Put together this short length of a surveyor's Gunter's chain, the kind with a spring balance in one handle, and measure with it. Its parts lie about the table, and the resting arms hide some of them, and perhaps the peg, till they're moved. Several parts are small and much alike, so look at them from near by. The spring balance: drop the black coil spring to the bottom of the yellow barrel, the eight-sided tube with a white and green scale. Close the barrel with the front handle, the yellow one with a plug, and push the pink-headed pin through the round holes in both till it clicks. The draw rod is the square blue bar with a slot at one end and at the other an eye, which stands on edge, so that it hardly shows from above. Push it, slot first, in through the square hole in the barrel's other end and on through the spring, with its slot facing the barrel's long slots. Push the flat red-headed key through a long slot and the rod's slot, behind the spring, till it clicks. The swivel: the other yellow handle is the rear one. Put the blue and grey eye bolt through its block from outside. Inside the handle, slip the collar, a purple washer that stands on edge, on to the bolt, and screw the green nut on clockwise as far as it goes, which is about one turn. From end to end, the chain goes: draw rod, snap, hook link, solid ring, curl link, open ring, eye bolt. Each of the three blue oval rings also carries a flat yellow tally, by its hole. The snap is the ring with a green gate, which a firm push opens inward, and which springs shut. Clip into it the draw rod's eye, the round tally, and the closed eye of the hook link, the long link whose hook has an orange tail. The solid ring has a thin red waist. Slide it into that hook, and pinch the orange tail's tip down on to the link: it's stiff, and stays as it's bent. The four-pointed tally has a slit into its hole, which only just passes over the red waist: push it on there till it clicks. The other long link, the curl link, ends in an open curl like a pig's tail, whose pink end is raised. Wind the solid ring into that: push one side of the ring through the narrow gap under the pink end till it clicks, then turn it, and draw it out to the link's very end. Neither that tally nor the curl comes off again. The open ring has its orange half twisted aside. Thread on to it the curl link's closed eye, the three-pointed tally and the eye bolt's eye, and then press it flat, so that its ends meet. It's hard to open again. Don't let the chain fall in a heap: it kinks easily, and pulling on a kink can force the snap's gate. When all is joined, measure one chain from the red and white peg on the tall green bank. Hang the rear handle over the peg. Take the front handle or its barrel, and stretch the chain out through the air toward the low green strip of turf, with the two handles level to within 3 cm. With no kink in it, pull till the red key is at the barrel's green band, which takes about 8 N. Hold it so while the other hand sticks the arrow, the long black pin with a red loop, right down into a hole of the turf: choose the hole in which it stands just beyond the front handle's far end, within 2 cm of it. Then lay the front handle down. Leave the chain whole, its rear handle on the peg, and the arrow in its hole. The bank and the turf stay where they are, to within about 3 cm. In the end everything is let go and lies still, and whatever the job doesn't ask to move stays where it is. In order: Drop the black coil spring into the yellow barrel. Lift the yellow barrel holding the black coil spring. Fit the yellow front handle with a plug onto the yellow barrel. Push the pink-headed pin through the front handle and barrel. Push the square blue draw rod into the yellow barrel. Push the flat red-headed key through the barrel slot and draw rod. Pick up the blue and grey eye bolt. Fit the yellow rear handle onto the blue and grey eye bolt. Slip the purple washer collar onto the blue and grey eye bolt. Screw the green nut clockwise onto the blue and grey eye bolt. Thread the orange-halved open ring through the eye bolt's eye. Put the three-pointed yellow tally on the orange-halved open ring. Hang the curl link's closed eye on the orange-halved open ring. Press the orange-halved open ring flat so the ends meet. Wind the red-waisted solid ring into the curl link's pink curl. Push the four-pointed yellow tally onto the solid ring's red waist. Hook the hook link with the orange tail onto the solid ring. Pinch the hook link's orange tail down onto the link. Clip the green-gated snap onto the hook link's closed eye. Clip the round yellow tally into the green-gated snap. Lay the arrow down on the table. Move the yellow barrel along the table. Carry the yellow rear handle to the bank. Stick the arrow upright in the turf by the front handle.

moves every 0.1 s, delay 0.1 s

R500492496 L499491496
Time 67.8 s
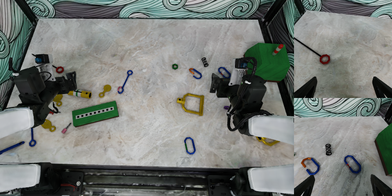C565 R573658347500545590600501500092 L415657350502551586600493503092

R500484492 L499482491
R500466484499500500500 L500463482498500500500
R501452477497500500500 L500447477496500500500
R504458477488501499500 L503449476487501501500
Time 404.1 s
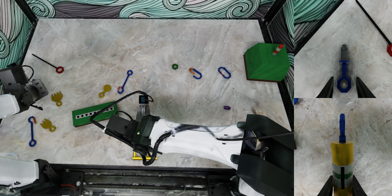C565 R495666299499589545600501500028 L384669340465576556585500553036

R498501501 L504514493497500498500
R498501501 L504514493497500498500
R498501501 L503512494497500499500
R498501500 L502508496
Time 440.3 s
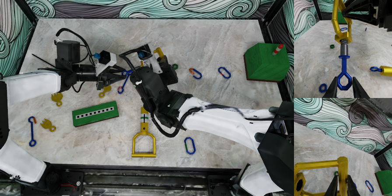C565 R511628346515525596588452499015 L478645343593533518516508402025

R503497501
R503497500
R503497500
R503497499500499503490
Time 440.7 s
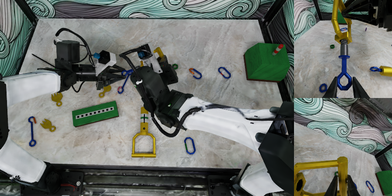C565 R511628346515525596588452499015 L478645343593533518516508402025

R504498499500499504490
R502499498500499504490
R499500497499498503490
R498500497499498503490
R498500497500498503490
R497500497500498502490
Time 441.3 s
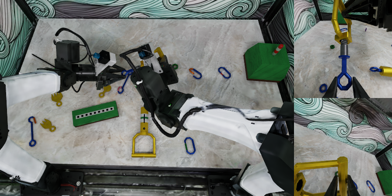C565 R511628346515525596588453499015 L478645343593533518516508402024

R496501497
R495501497
R494502498
R494502497
R493502497
R493502497
R493502497
R493502497500498502490
R493502498500498502490
R493502498499498502490
R493502498499498502490
R493502498499498502490
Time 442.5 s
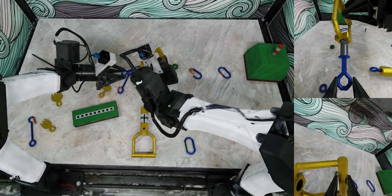C565 R511628346515525596589454498015 L478645343593533518516508402024

R493502498500497501490
R493502498
R493501498
R493502498
R493502498
R493502498
R494500497499497502490
R496499496499497502490
R495498496499497502490
R495498495499497502490
R495498495499497502490
R495497495499497502490
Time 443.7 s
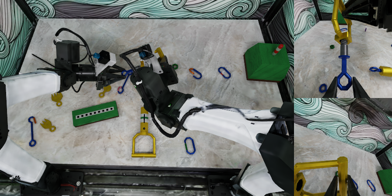C565 R511628345515525596589454498015 L478645343593533518516508402024

R494497494499497501490
R494497494499497501490
R494497494499497501490
R493497494500497502490
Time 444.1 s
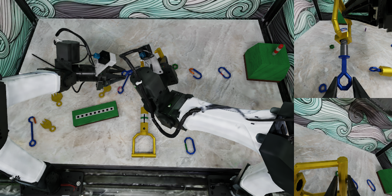C565 R511628345515525595589454498015 L478645343593533518516508402024

R493497494500496502490
R493497495499496502490
R493497495499496502490
R493497495499496502490
R493497495499496502490
R493497495499496502490
R493497495499496501490
R493497495500496501490
R495497496500497501490
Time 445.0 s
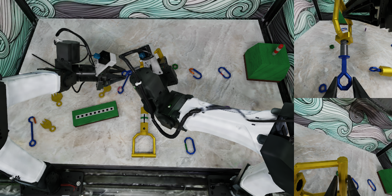C565 R507629343509528596589455505015 L480644341594531515513509401024

R507494502502503501490 L494503505499497502490
R511493504502505501490 L492504507498496502490
R511493504502505501490 L493504506498497502490
R512493504502505500490 L494504505498497502490
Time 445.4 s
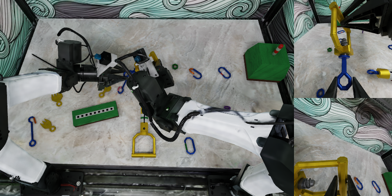C565 R506629343508528596589456506015 L480644341594531515512509401024

R512493505502505500490 L494504505499497502490
R512492505503505500490 L494504506499497502490
R512492505503505500490 L495504506499497502490
R508496505502505501490 L494504506499497502490
R505498505502505501490 L494504506499497502490
R504500505501505501490 L494504506499497502490
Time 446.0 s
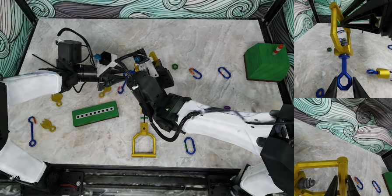C565 R506630343508528596589456506015 L480644341594531515512509401024

R501501504501505501490 L494504506499497502490
R499502504501504500490 L494504506499497502490
R498503504501504500490 L495503506499497502490
R497503504501504500490 L496502506500497502490
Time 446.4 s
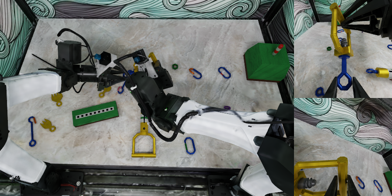C565 R505631343508529595590457506015 L479645341593533515513506401024

R497502503501504499490 L498500506
R499500503501503499490 L498499506
R500499503 L499498505
R500498503 L500498505
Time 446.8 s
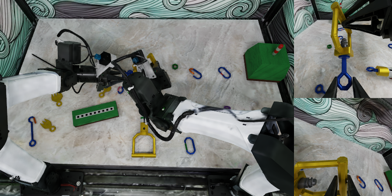C565 R505632343509529595590457505015 L479646341593534515514506401024

R500498503 L500497505
R500498503 L500497505
R500498503 L500497505
R500499503 L500497505
R500498502 L500497505
R500498502 L500497505
R501498502 L500497504
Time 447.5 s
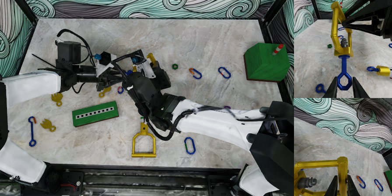C565 R504632343510529595590456504015 L478645341593534516515507401024

R501498502 L500497504
R501498501 L500497504
R501498501 L500497504
R500498501 L500497504
R501498501 L500497504
R501498502 L500497504
R501499501 L500498503
L500498503
L500498503
L500498503
L500498503
L500499503
L500499502
L500499502
hold
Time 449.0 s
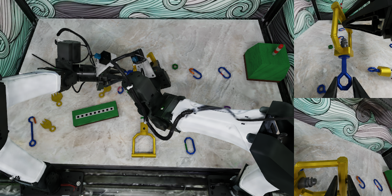C565 R505631343510528595590456503014 L479645342593534516515507401024

hold
R500500501500500500523
R500500500500500500523
R501500501500501500519
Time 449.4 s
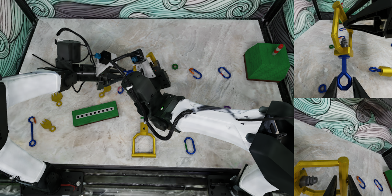C565 R500632341504530595590458509036 L478644345592534520517512402024

R511499506501505499500 L501503493497502499490
R518497511502508499500 L500506490495503499490
R520497511502508498500 L500506490495503499490
R520494501502508498500 L501507490495503499490
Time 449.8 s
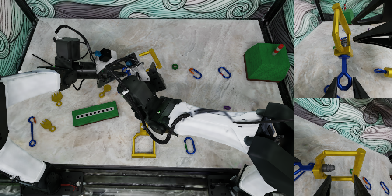C565 R499632341502530595590458511036 L478643345592534521517512402024

R519491492502508498500 L501506490495503499490
R535490491498510498500 L501506490495503499490
R554487494494513498500 L501506490495503499490
R568484499492516498500 L501506490495503499490
R575491502490516498500 L501506490495503499490
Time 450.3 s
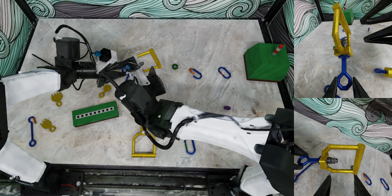C565 R502629336502535594591461513036 L478643345592534520517512402024

R576501503487516497500 L501506490495503499490
R577508503485515496500 L501505491496503499490
R563510501488512495500 L501504492497502499490
R561511498488512496500 L500504493498502499490
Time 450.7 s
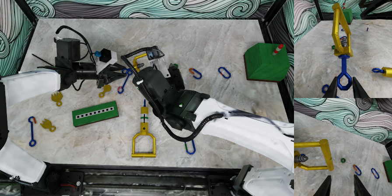C565 R517628337509546588593465509036 L478644344592534519517510402024

R563513495487512497500 L500504494498502499490
R570515494485514498500 L500504494498502499490
R562511495489513498500 L500504494498502499490
R559514491488512499500 L500504494498502499490
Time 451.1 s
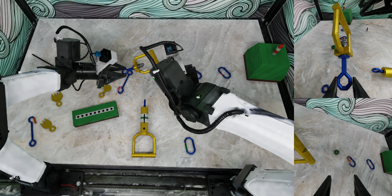C565 R528630336513557581595470506036 L478644344592534519517510402024

R560520488487512499500 L500504494
R564523486485513500500 L500504495
R568524484485515501500 L500504495
R564526482485515503500 L500504497
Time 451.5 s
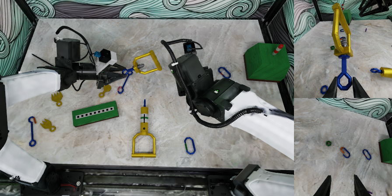C565 R540635334515568572597476503036 L479644343593533517515509402024

R560527480486514503500 L500504497
R558530478486514504500 L500504498
R555531476486514505500 L500504498
R552530476486514505500 L500503498
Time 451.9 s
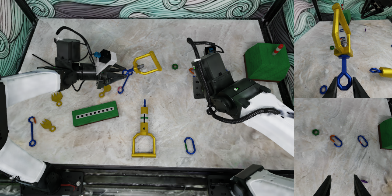C565 R553643329515579559599486495036 L479644343593533517515509402024

R550531475487515506500 L500503498
R547531475487514506500 L500503498
R544530475488513505500 L500504498
R535522479491511503500 L500504498
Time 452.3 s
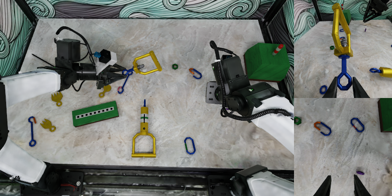C565 R562651325512586549599494486036 L479644343593533517515509402024

R530518480493509502500 L500503498
R529516481494509501500 L500503499
R531516482494510501500 L500502499
R529515483494509500500 L500502499
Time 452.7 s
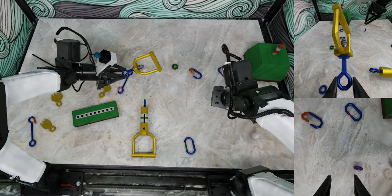C565 R566655321509589544598500481036 L479644343593533517515509402024

R526513484495508499500 L500502499
R525512485496507498500 L500503499
R525511485496507498500 L500502499
R525510486496507498500 L500502499
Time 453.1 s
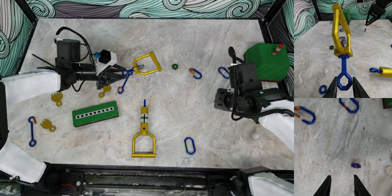C565 R568658319506591541598503478036 L479644343593533517515509402024

R525510487497507498500 L500502499
R523509487497507497500 L500502499
R522507488497506496500 L500502499
R520505490498505495500 L500502499
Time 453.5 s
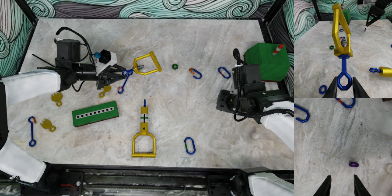C565 R569659318505592539597505476036 L479644343593533517515508401024

R520504490498505495500 L500502499
R521504490498505494500
R521504490498505494500
R521504490498505494500
R521504490498505494500
R521504490498505494500
R518504491498504495500
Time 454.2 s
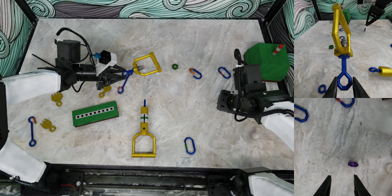C565 R571660318506592539596505474036 L478645342593534517515508401024

R513502493499502496500
R507501495499501497500
R504501496
R504501496
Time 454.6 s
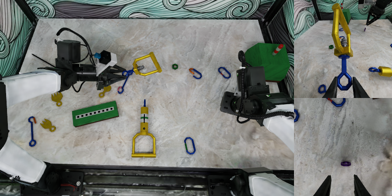C565 R573660317509592539596502472036 L478645342593534517515508401024

R503502496
R503502496
R503502496
R503501497
R503501497
R503501497
R503501497
R503501497
R502501497
R502501497
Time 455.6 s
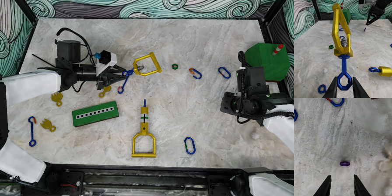C565 R573660316510592538596501472036 L478645342593534517515508401024

R501501498
R501501498
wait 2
R502508501499501500500
R504516502499502500500
R504522504
R503522507500502500500
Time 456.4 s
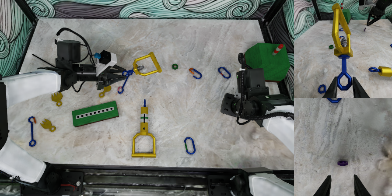C565 R575664315511593536596500471036 L478645342593534517515508401024

R502517509
R501509511503502500500
R501507510503501500500
R501508509
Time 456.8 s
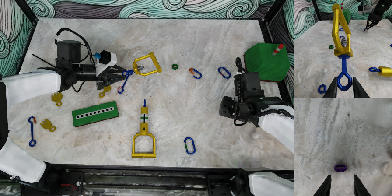C565 R575668316511593536595500470036 L478645342593534517515508401024

R501511507
R501512506
R500511506
R500509507
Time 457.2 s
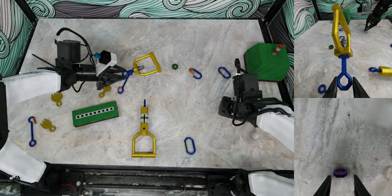C565 R575671317512593536595500470036 L478645342593534517515508401024

R500506506
R500504505
R500502504
R500503503
